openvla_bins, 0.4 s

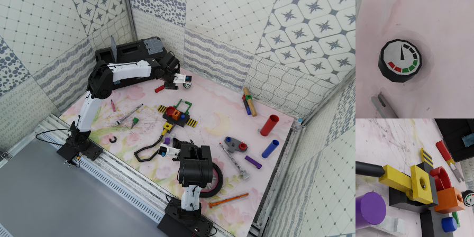R -13 108 1012, -40 -55 74, 36 -83 -43, 0. L 0 -202 1165, 44 11 89, -14 99 -5, 63. Camera 964, 0 -55 -84

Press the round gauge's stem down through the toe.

128 129 128 128 128 128 0 130 122 135 132 132 136 181
